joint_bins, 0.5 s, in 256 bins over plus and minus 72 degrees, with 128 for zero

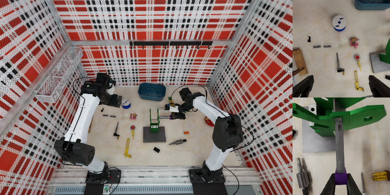R joints 15 103 83 -60 -28 -71, 334 -129 131, -1 50 -87, 100 -1 -2, 16. L joints -7 90 103 -78 2 2, 345 252 282, 42 -8 -90, -18 -98 0, 91. Camera -125 52 895, 64 0 -77, -1 -100 0

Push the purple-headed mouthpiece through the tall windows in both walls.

131 129 129 130 128 131 0 128 128 128 128 128 128 255
